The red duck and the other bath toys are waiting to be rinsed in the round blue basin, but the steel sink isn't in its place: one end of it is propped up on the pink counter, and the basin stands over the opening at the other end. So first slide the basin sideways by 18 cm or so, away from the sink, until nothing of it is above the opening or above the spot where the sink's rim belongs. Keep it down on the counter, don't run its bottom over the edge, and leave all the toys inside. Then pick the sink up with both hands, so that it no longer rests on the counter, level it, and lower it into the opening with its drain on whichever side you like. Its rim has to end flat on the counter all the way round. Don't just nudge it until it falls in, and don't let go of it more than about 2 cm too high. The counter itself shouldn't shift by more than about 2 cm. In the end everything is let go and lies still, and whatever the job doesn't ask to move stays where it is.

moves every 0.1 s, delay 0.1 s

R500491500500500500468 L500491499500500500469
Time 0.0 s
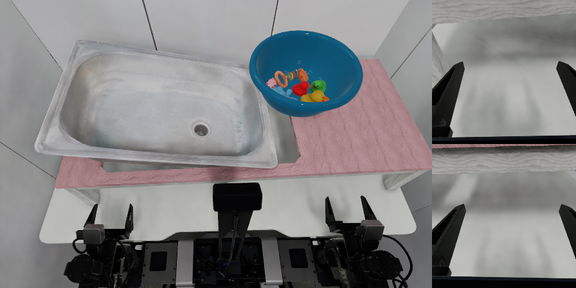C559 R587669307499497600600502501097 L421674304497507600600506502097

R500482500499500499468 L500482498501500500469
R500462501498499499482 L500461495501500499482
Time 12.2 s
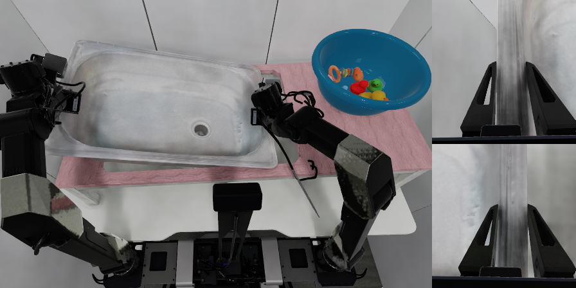C559 R534654373494566575600504505031 L394619367471550582590544504032

R499499500500500500469 L500500500500500500469
R501494499 L502495500
R503487499500500499490 L503492500500500499490
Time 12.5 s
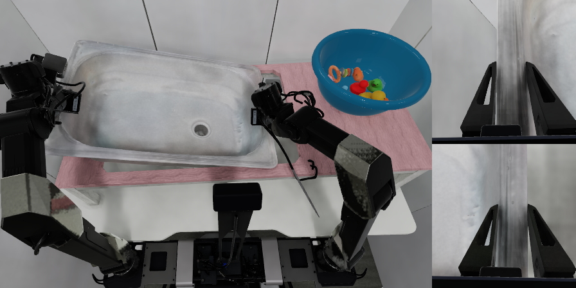C559 R534654373494567574600505505031 L394619367471551581590544504032

R509474500501500497490 L507488500500500497490
R515462501502499495490 L511484500501501496490
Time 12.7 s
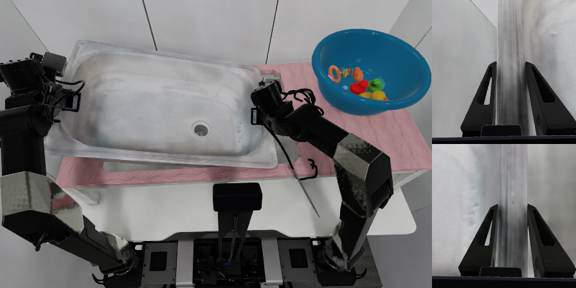C559 R534654373494569572600503505031 L395619366472553580591542504031

R525457502504500495490 L520488501503501496490
R532458503506501495490 L526493503505501496490
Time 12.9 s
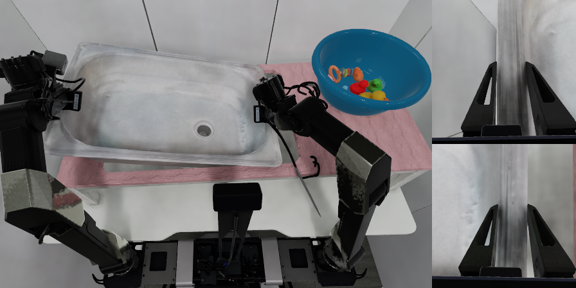C559 R538650372497571570600498506031 L397620366474557578592538503031

R536466503506501495490 L532502502506502495490
R538471501506501495490 L534509499506501495490
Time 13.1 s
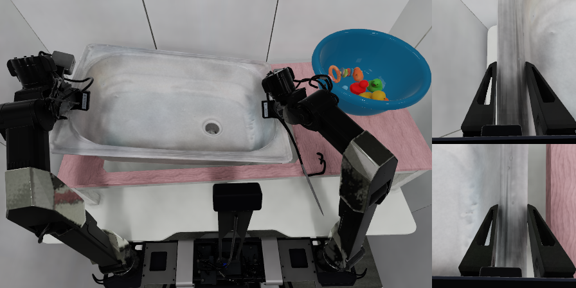C559 R544646373501571570600493506031 L402623367477558578594534503031

R531475500506501495490 L527514497506501494490
R522477499506501495490 L520516497507501495490
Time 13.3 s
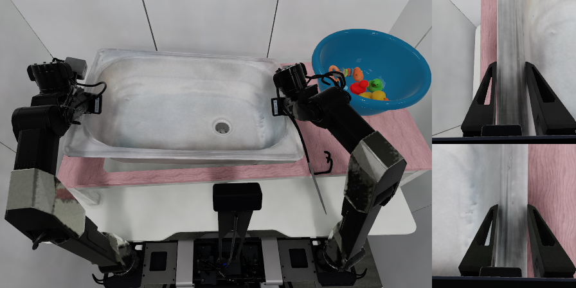C559 R553644373506571570599486506031 L409631368480560577596528503031

R511479501507500496490 L510513498507501495490
R505480501507500497490 L505512498507501495490
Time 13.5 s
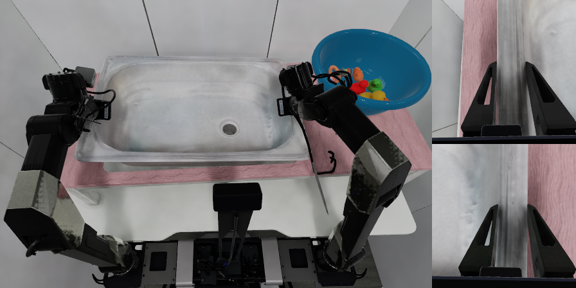C559 R555644373508571570598483506031 L411636368482560578597525503031

R501480501508500498490 L501504499507500497490
R500480501507500500490 L500497499507500499490
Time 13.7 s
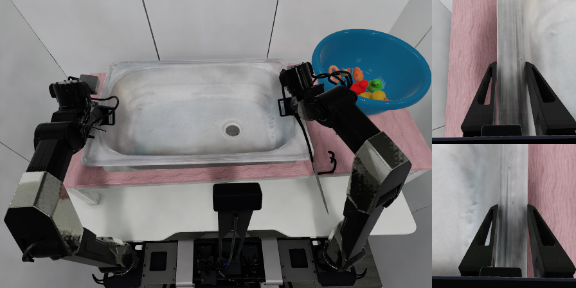C559 R556644373511571570598479506031 L412641367485561578598521503031

R499480502507500501490 L500488500507500500490
R499480502507500502490 L500483501507500501490
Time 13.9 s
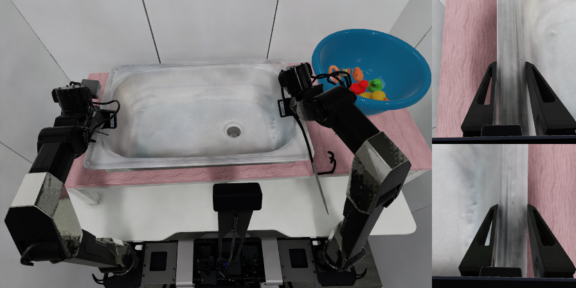C559 R556644373512571570597478507031 L412644367485561578598519503031

R499480502508500502490 L500481502507501501490
R499480502508500502490 L500481502507501501490
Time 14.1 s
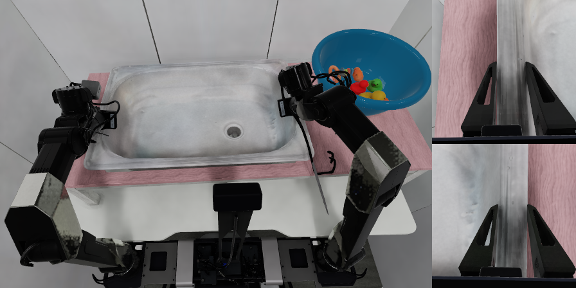C559 R556644373512571570597477507031 L412644367485561578598519503031

R499482502507500502490 L500481502507501501490
R500488501504501502490 L501482501506500502490
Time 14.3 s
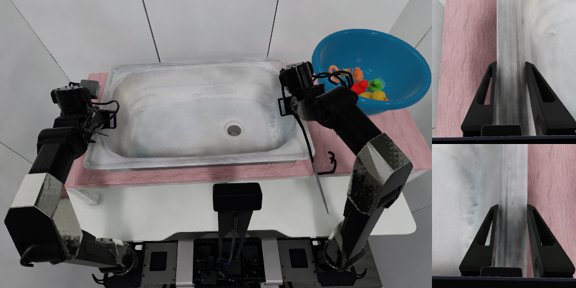C559 R556641373511568572597477506031 L412643367486560579598518504031

R499493501503501502490 L501486501505500502490
R500497501 L501491501503501501490
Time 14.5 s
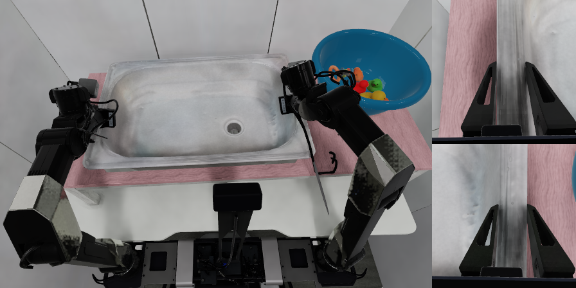C559 R556639373511567574597478505031 L412641367485558580598519504031

L501496501
hold
